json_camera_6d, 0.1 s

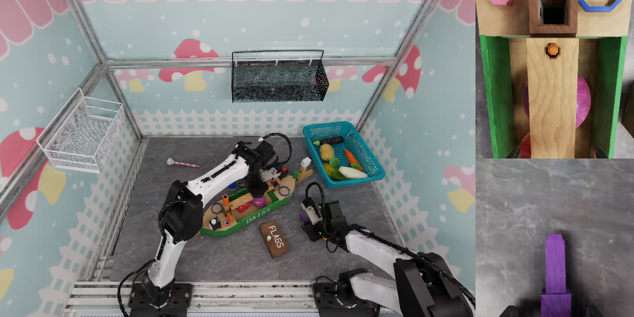R 285 266 901, -19 17 97, 90 -36 24, 44. L 74 125 874, 20 53 82, 48 68 -55, 44. Camera 886, 0 -63 -78
{"right": {"position": [0.285, 0.266, 0.901], "rotation": [-0.389, -0.918, 0.084, 0.902, -0.361, 0.235], "gripper": 0.044}, "left": {"position": [0.074, 0.125, 0.874], "rotation": [0.852, -0.508, 0.125, 0.485, 0.678, -0.553], "gripper": 0.044}}

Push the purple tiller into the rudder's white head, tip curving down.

{"right": {"position": [0.285, 0.266, 0.901], "rotation": [-0.389, -0.918, 0.084, 0.902, -0.361, 0.235], "gripper": 0.044}, "left": {"position": [0.069, 0.112, 0.855], "rotation": [0.843, -0.526, 0.109, 0.492, 0.675, -0.549], "gripper": 0.044}}
